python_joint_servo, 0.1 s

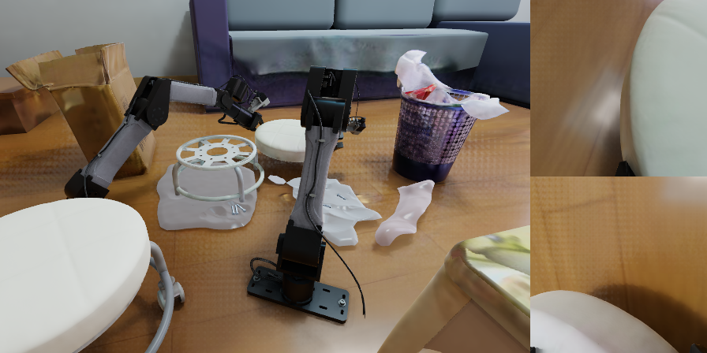R joints 1 128 112 -40 -7 70, 570 -243 110, 55 14 -82, -75 -35 -57, 92. L joints -18 144 128 -23 20 5, 611 12 107, 57 -56 -60, -61 -78 15, 0. Camera -361 -340 488, 81 29 -50, 34 -94 0
right.servo_j([0.024, 2.226, 1.961, -0.697, -0.123, 1.214])
right.gripper.move(0.092)
left.servo_j([-0.321, 2.505, 2.228, -0.405, 0.357, 0.091])
left.gripper.move(0.000)

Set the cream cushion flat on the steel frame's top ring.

right.servo_j([0.063, 2.206, 2.044, -0.749, -0.169, 1.253])
left.servo_j([-0.337, 2.464, 2.205, -0.398, 0.382, 0.089])
